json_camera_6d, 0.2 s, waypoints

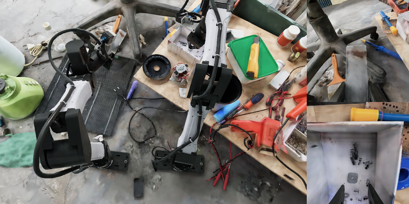R 163 -239 812, -16 16 97, 62 -75 22, 33. L -153 -222 776, 50 -66 56, 78 62 4, 32. Camera 842, 1 -33 -94
{"right": {"position": [0.163, -0.239, 0.812], "rotation": [-0.769, -0.639, -0.024, 0.619, -0.753, 0.224], "gripper": 0.033}, "left": {"position": [-0.153, -0.222, 0.776], "rotation": [0.376, -0.419, -0.826, 0.780, 0.624, 0.038], "gripper": 0.032}}

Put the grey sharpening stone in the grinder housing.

{"right": {"position": [0.155, -0.249, 0.758], "rotation": [-0.768, -0.631, -0.109, 0.619, -0.775, 0.128], "gripper": 0.034}, "left": {"position": [-0.140, -0.209, 0.778], "rotation": [0.371, -0.366, -0.853, 0.731, 0.682, 0.026], "gripper": 0.021}}
